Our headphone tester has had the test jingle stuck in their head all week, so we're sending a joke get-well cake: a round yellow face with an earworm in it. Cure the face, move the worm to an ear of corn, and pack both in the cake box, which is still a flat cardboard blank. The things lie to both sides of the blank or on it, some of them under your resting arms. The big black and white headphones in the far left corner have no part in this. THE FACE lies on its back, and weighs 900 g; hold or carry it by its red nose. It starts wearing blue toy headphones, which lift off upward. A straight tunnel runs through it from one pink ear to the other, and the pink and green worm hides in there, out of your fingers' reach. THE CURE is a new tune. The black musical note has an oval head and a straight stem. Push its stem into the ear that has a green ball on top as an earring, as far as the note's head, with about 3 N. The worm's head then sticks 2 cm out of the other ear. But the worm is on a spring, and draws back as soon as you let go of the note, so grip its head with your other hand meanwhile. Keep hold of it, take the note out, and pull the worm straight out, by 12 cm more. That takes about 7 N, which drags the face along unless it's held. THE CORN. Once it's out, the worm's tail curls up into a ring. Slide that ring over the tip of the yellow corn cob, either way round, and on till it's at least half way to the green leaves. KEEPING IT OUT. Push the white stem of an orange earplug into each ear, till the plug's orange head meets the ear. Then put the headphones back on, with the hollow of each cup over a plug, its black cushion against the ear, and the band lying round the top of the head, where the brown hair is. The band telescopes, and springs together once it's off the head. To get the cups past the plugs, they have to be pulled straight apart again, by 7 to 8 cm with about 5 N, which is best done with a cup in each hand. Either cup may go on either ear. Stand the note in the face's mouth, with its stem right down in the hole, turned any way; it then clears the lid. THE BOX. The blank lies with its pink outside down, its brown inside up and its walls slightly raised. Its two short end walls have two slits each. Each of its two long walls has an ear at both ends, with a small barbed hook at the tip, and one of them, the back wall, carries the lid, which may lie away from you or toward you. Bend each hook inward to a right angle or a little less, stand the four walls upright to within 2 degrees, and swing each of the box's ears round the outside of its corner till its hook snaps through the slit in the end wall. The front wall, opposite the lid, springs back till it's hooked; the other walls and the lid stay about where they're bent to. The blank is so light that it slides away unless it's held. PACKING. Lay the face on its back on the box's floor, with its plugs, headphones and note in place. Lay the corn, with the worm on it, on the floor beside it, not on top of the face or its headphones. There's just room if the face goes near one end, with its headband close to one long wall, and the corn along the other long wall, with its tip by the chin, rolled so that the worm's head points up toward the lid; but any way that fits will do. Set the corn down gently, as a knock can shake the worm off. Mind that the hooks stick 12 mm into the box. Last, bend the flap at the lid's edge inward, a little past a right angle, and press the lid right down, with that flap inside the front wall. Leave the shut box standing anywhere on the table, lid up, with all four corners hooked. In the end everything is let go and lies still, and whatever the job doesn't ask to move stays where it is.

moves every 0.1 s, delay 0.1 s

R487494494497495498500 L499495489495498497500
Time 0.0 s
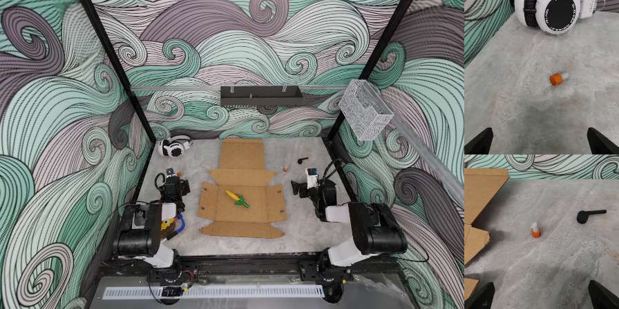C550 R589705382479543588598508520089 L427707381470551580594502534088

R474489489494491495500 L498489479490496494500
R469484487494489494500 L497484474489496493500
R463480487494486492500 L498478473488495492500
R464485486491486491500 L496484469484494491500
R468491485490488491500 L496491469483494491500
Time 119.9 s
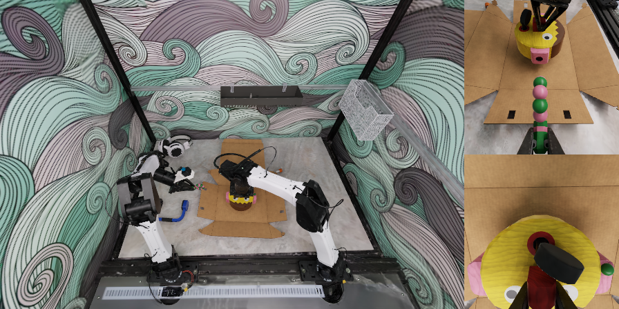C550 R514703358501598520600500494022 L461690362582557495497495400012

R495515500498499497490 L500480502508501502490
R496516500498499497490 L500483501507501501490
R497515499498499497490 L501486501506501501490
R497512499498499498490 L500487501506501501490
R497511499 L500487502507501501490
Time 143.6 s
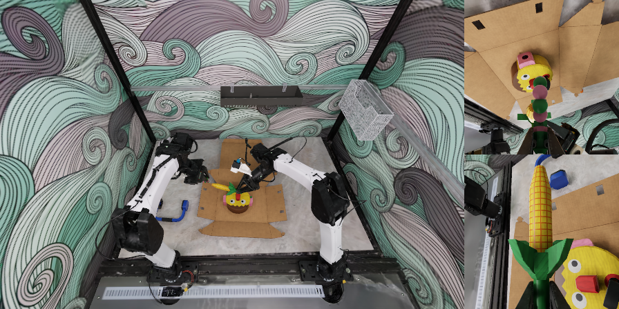C550 R507687354427559467505554584014 L476672360545588515517475595012

hold
L503501500
L506502499
L507502499501501500490
L507502500
L507500501
L506499501502499499490
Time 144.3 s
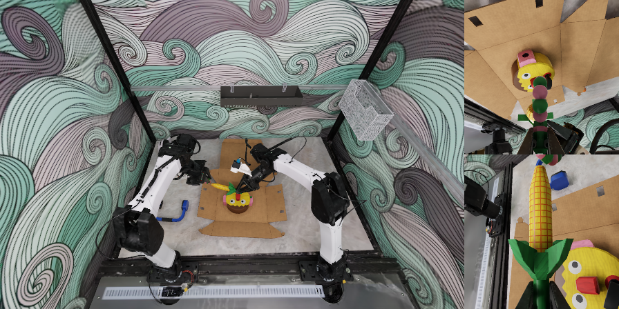C550 R507687354426559467505554584014 L479673360545588514519475595012

L503499501
hold
R501498500 L500496501
R501498500 L500496501
R500498500 L499496500
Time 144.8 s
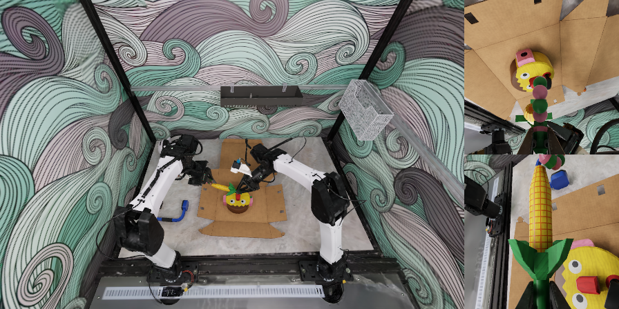C550 R507687354426559466505554584014 L480674360545588515519474595012

L499496499
L499496499
L499496499
L499496499
R501498500 L499495499
R501498500 L499495499
L499495500
L499495500
L499495500
L499495500
L499495500
L500495499
L502493496
L504491493500500500490
L504491494
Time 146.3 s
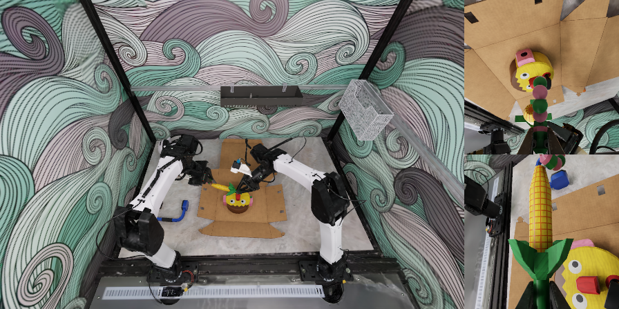C550 R507687354426559466505554584014 L480674360545588515518475595012

L502492495
L502492495
L502492495
L501492495
L501491495
L502491495
L502491495
L501492495
L501492495
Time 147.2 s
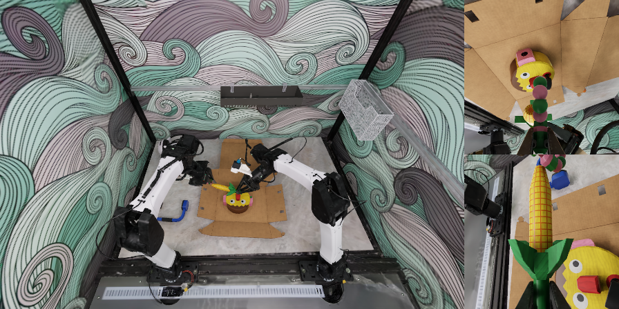C550 R507687354426559466505554584014 L481674360544588515518475595012

L501492495
L501492495
L501492495
L501492495
L501494496
L502496497
L502499498
L502499498
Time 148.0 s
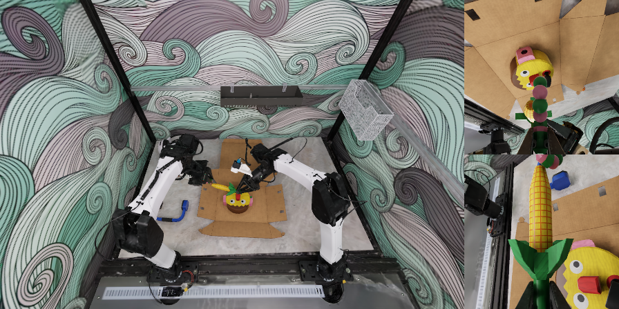C550 R507686354426558466504554584014 L481672359544588516518474595012

L502499498
L502499498
L502499498
L502499498
L502500498
L501500498
L501500498
L501500498
R504503501508499499490 L495502495501504502490
R509504501516498498490 L490503492502508504490
R511504502523497497490 L487505490503512506490
R510499504528496497490 L485507491504514508490
R506497507531495498490 L486510491505515509490
R504500507531495497490 L486513491505515510490
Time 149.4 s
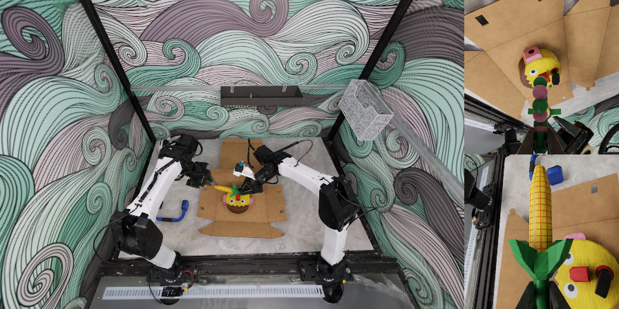C550 R511688354428565476504539592014 L480672356543590512530473592012

R502502507531495496490 L487515490505515510490
R501502508531495496490 L488516490505515510490
R500500510532495497490 L489517491505515510490
R499498512533496497490 L490516491505515510490
R499497513533496497490 L491516490505515511490
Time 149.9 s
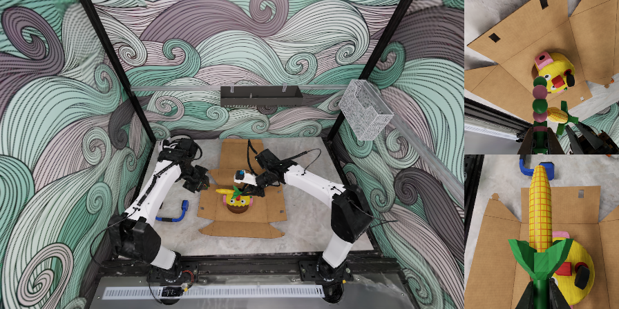C550 R512688354431573494499507600014 L477674351537592511547471583012

R498495513533496497490 L491516491505515511490
R498494514534496497490 L491516491505515511490
R497493515534497497490 L491516492505515511490
R496492515534497498490 L491517492505515511490
R495490516534497498490 L492516492505515511490
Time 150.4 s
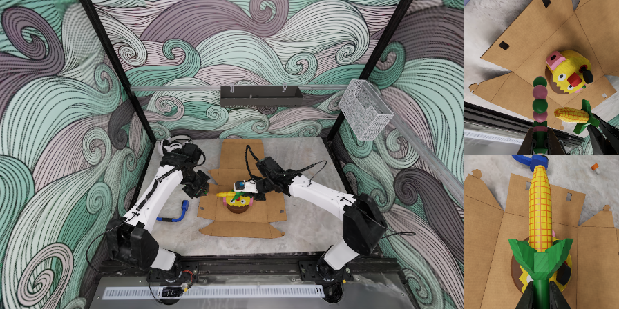C550 R513688354434574514492474596014 L476677347530595509564473572012

R495489517535497499490 L492516493505515511490
R494487517535498499490 L493516494506515510490
R492485516535498499490 L493516495506515510490
R490483516536498500490 L493515496506515510490
R489481517536498500490 L495514499507515510490
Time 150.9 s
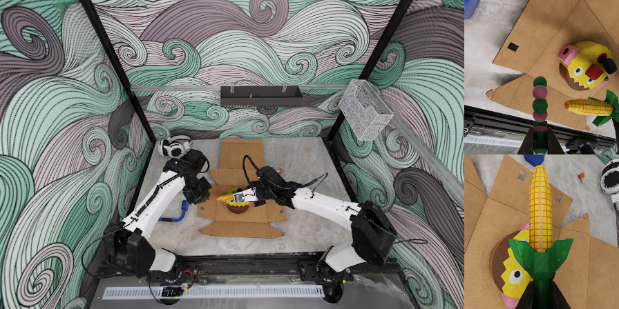C550 R512689355435569533483445582014 L475681341523597508579476557012

R489481517536499501490 L495514499507515511490
R491479517529501502490 L495512502506511508490
R490477516528501503490 L494512503506510508490
R490475515528501503490 L494512503506509508490
R490476513526501503490 L495512502506509508490
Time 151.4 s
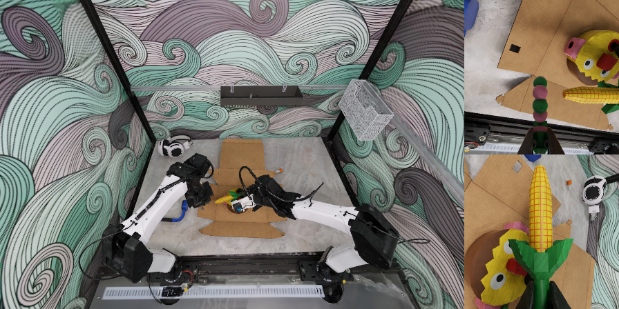C550 R510689356435560547477425562014 L475683339518598509588480543012

R490477511527500503490 L496511502506510508490
R490476512528501503490 L496511503506510508490
R491477512526501503490 L496511503505509508490
R493478512520502504490 L495510505505506506490
R495479513515503504490 L494509507504503505490
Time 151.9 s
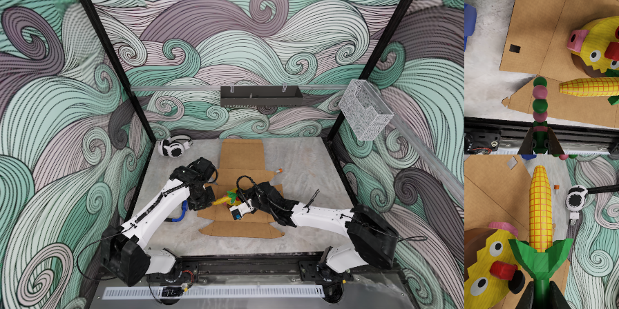C550 R507687355433549556473414542014 L476685336513599510594484532011

R496483512511504504490 L494508507504502504490
R497486510508504503490 L495507508503501503490
R497489509507504503490 L495507507503501503490
R498490508506504503490 L495507507503501503490
R497490508506504503490 L495507507503501503490
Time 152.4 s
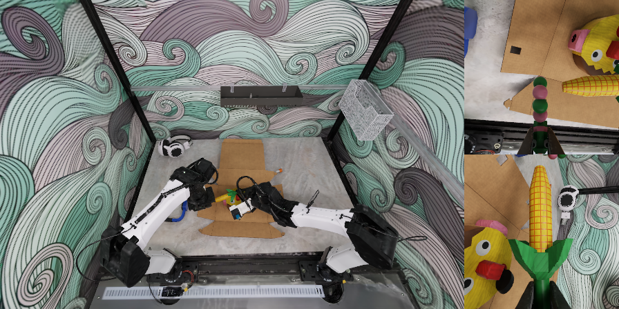C550 R507685356432544559474411537014 L476685336512599511594485530012

R497490507506503503490 L495507507503501503490
R497490507506503503490 L495507507502500503490
R497490507506503503490 L495507507502500503490
R497491507505503503490 L495507507502500503490
R497491507505504503490 L495507507502500503490
R498492507505503503490 L495507507502500503490
R498493506504503503490 L495507507502500503490
R498494506504503502490 L496507506502500503490
R498494506503503502490 L497505504
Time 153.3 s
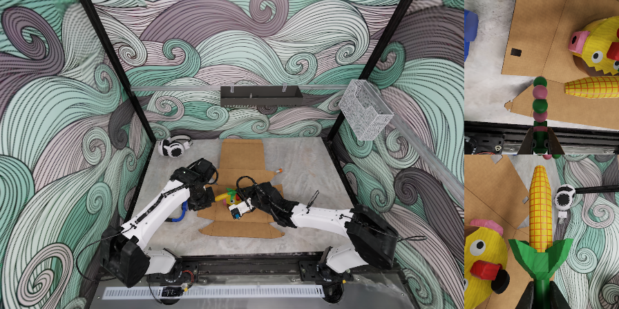C550 R507684357432543560475410535014 L475686337511599512595486529012

R498494506503503502490 L499504503
R498494505503502502490 L499503503
R498494505503502502490 L499503502
R498494505503502502490 L499502502
R498494505503502502490 L499502501
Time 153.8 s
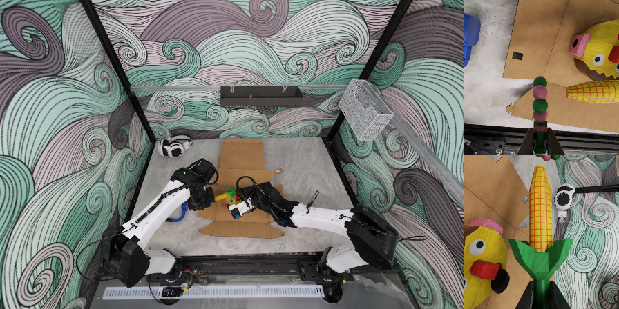C550 R507684357433543560475410535014 L475686338510599514595486529012

R498494505503502502490 L499502501
R498495505503502502490 L499502501
R498496504503502501490 L499502501
R498498503 L499502501
R499498502 L499502501
R499499502 L500502501
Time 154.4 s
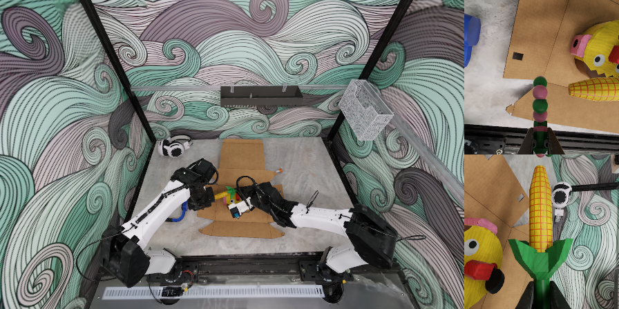C550 R506683358433540562476409534014 L475686338510599514595486529012

L500502500
L500502500
L500502500
hold
hold
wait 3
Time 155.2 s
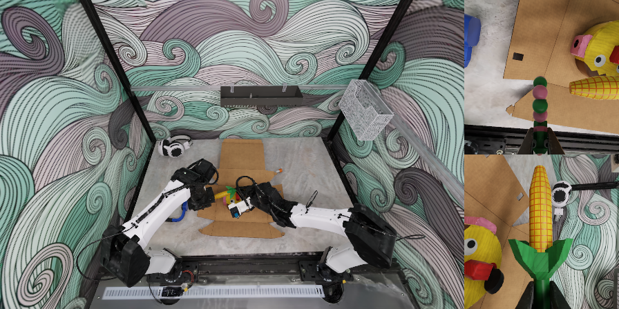C550 R506683358433540563476409533014 L475687338510599513595487529012

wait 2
L503500502
L505501504498500499490
L507500506
L509498508498499499490
L510494507
L510492508500498497490
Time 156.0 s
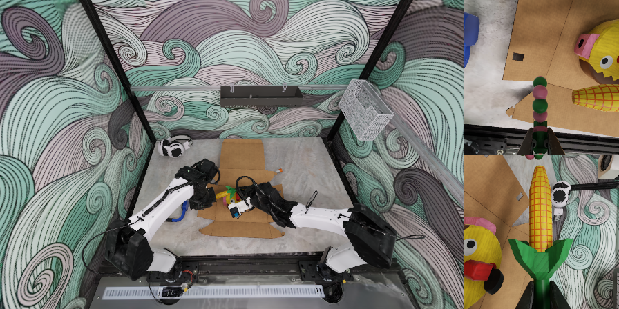C550 R506683358433540563477409533014 L475689339507599510595490529012

L511492506500498497490
L510492505499498497490
L509493503500499497490
L507493501500499497490
L506493500500499497490
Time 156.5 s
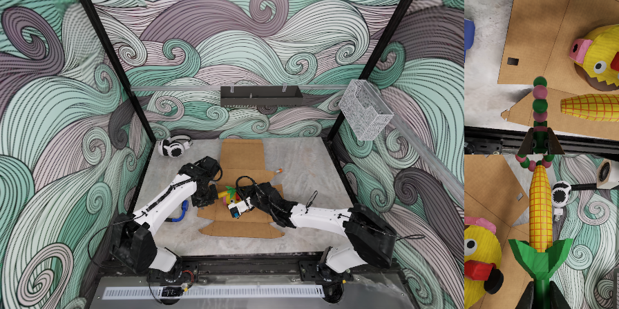C550 R506683358433540563477409533014 L477689341507599509595490530012

L506493500500499497490
L506493500500499497490
L505493500500499497490
L505493500500499497490
L504494500
L504495499
L503495499
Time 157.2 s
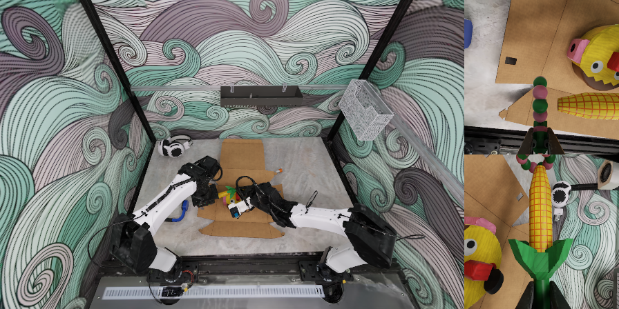C550 R506683358433540563477409533014 L478688341509599509595489531012

L502496499
L502497498
L502497498
L501497499
L501497499
L501497499
L501497499
L501497498
L501497498
L500498498
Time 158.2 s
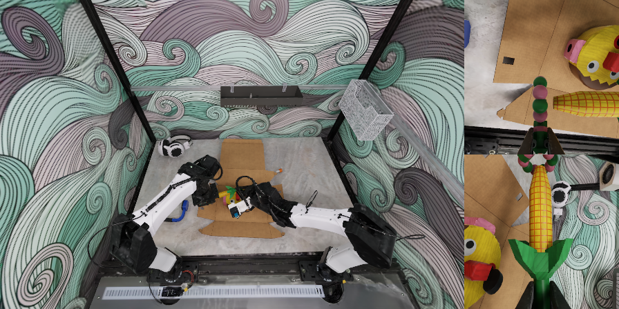C550 R506682358433540563477409533014 L478688341510599510594488531012

hold
hold
hold
L505498500
L509498501
L513498502
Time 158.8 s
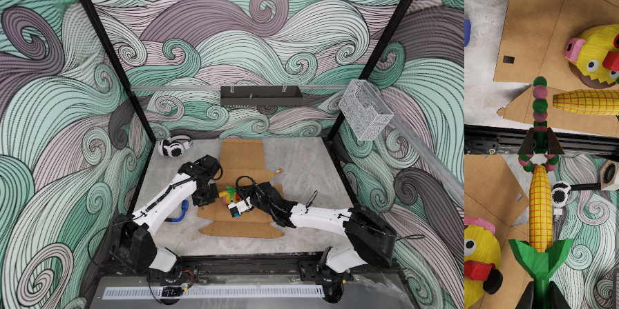C550 R506682358433540563477409533014 L479687341510599509594487531012

L513499503
L512499503
L512498503501499501490
L512498503
L513499504501500500490
